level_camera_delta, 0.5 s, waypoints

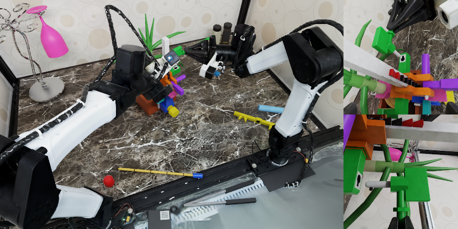R 57 494 678, -100 -3 4, 3 -99 -10, 9. L -39 482 545, 40 45 80, 59 54 -60, 94. Camera 730, 0 78 62, 100 0 0

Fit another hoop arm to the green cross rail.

R500501496498499499491 L500500500500500500501
